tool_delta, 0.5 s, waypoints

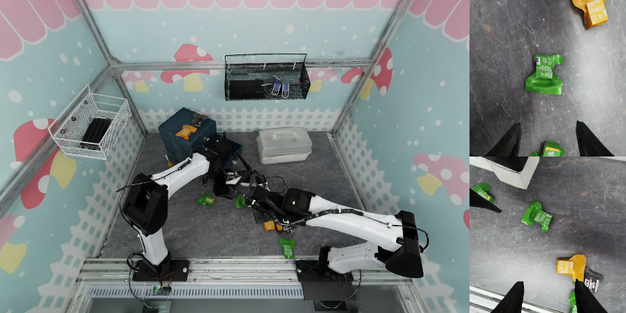R 101 682 309, -15 87 47, 95 0 30, 53. L -17 747 415, 39 92 -6, -10 -2 -100, 57. Camera 859, 0 78 63, 100 0 0

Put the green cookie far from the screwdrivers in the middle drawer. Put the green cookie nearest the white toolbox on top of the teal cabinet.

R423534499488497520501 L543496546492503522501
